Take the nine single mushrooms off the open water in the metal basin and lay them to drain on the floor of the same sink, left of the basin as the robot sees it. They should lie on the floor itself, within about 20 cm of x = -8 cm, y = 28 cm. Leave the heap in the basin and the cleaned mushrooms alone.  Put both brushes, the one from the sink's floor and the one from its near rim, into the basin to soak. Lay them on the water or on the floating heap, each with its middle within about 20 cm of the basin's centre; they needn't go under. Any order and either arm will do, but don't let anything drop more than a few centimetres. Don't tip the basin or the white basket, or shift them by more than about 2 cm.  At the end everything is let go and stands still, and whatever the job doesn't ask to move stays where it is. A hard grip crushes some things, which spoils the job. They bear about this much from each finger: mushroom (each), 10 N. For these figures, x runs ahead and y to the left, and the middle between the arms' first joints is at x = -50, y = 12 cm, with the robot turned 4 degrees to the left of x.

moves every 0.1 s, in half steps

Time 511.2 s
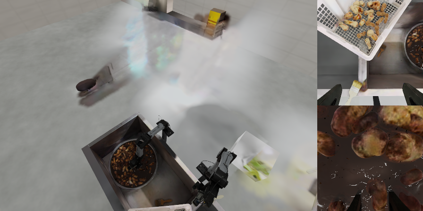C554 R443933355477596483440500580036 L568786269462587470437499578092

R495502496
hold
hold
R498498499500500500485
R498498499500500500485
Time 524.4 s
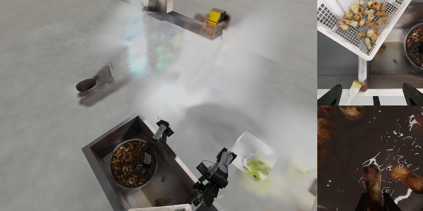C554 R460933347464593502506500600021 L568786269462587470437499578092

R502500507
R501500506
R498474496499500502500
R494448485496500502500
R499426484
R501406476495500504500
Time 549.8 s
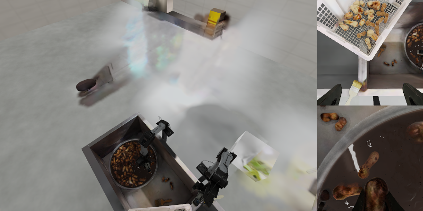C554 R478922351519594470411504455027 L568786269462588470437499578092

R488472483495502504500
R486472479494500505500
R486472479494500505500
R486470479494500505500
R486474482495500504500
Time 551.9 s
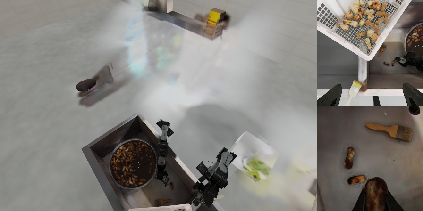C554 R522932316518587455408498460027 L568786269462588470437499578092

R547656465502518497500
R535644471503514500500
R519618484504510501500
R509598494504508501500
R502574501504506501500
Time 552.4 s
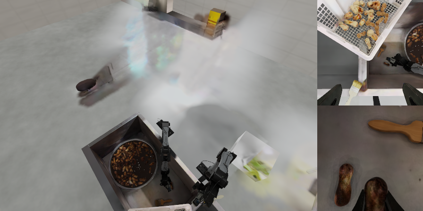C554 R529953307517587453407499464026 L568786269462588470437499578092

R500562507
R499548514
R499542522
R498540526
R497540528
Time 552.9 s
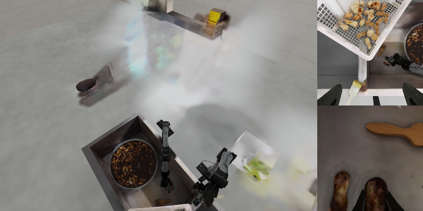C554 R529954304517586452406499465026 L568786269462588470437499578092

R497540530506502502500
R497540533506502502500
R497534530
R498520516
R499504502
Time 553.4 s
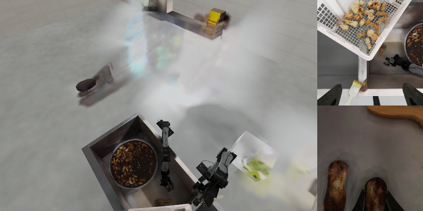C554 R529960309516588455406500466026 L568786269462588470437499578092

R500496493
R499496494
R501498496
hold
hold
hold
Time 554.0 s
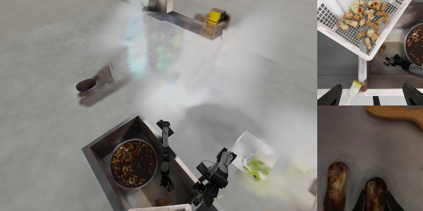C554 R529960309515588455406499466026 L568786269462588470437499578092

R501498498500500500514
R500498500500500500513
R498466486496500499506
R497436470493500500500
R491404476494500501500
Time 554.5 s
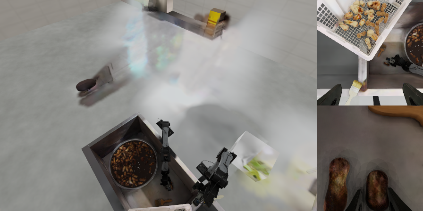C554 R529959311515588456406500466039 L568786269462588470437499578092

R485368464490500500500
R466330469487504500500
R450314490492506501500
R425324526503518500500
R405340546510528500500
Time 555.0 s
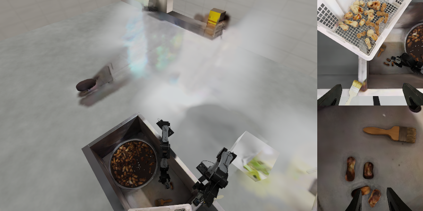C554 R523930313513588455404500471039 L568786269462588470437499578092

R389372574517540500500
R382394593520546500500
R371426611520548503500
R365448619519548504500
R375480621518538503500
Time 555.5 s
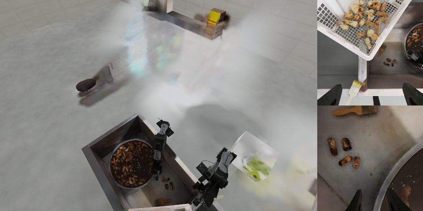C554 R500916334502594466400502500039 L568786269462588470437499578092

R389502624516528502500
R414514600509514502500
R430518572
R460522540
R484532531504492501500
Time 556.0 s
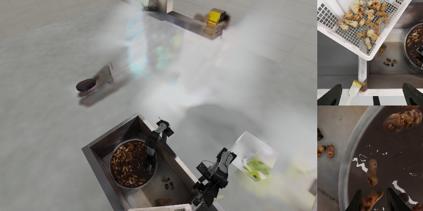C554 R483919348496595469401499512039 L568786269462588470437499578092

R502530527507492498500
R501516516502494497500
R495502504
R495500504
R497500508
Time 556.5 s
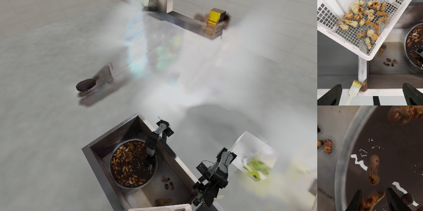C554 R484922350497596471400499510039 L568786269462588470437499578092

R498502509
R500500507
R502502507
R504502505
R504502505
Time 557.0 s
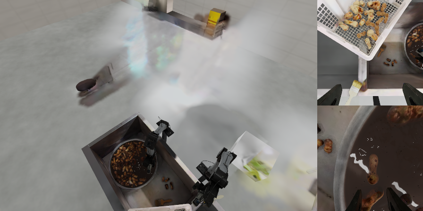C554 R483922350498596470400500509039 L568786269462588470437499578092

R504502505
R504502505
R502502507
R502502507
hold
hold
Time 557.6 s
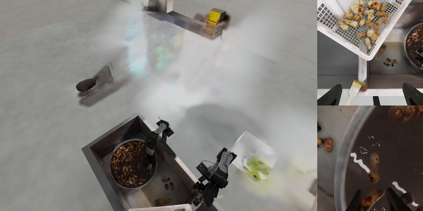C554 R484922351498596471400501509039 L568786269462588470437499578092

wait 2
R499514494
R500528490
R499546482
R496552469
R495542466
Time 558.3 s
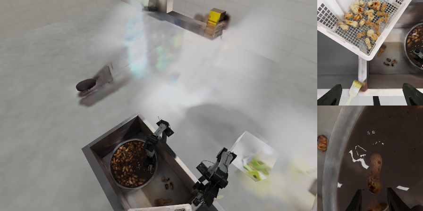C554 R484931350499596472400501509039 L568786269462588470437499578092

R495530471
R495512476
R497502478
R499496479
R497496480
R499496482
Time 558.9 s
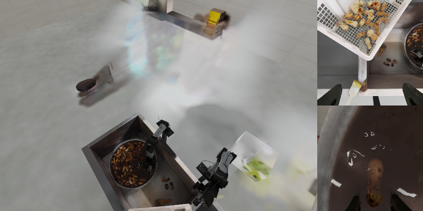C554 R483934349499596472400501509039 L568786269462588470437499578092

R499496482
R499498484
R502498491
R501500496
hold
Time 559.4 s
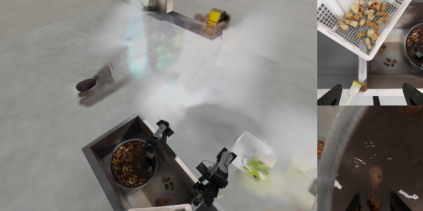C554 R483933347498596471400501509039 L568786269462588470437499578092

hold
hold
R499500502502500501482
R500500500502500501482
R500500500502500501491
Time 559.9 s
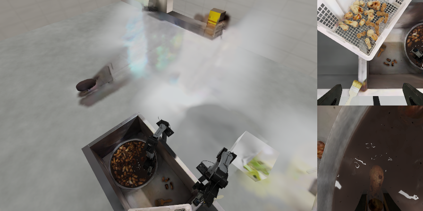C554 R483933347498596471400501509021 L568786269462588470437499578092

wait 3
R500500503500500500494
R500500503500500500494
hold
hold
R495476494497500500500
R489450484495500504507
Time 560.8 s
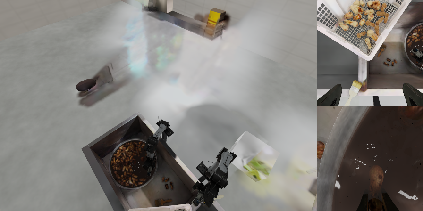C554 R483933347498596471400501509019 L568786269462588470437499578092

R488428489496500502500
R485408486496500502500
R485412476493500502500
R491430476493500502500
R494454485
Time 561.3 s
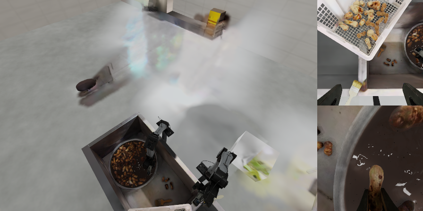C554 R483923347499596473400501509019 L568786269462588470437499578092

R496468492
R496472489
R494470485495500504500
R492470484495500504500
R492470484495500504500
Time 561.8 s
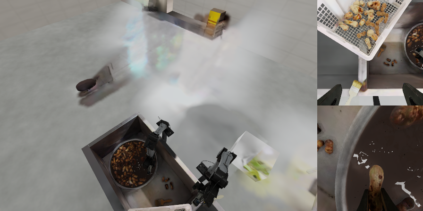C554 R484922348499596473400502509019 L568786269462588470437499578092

R493474482495500504500
R497484490
R500494497
hold
hold
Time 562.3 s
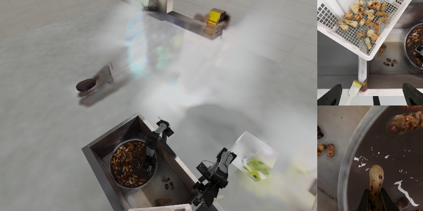C554 R483919346498596471400500509019 L568786269462588470437499578092

hold
R509480484497502500500
R517458468496502502500
R553460443495510504500
R582470424495520506500
R608506411496536509500
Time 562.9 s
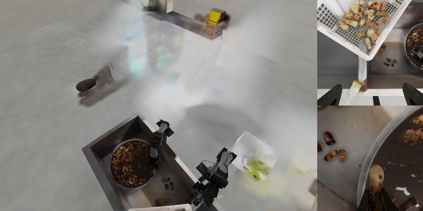C554 R495914337495596471401498511019 L568786269462588470437499578092

R609530399493550512500
R584580406489562514500
R563634440492570514500
R523674477495568514500
R492684491495562514500
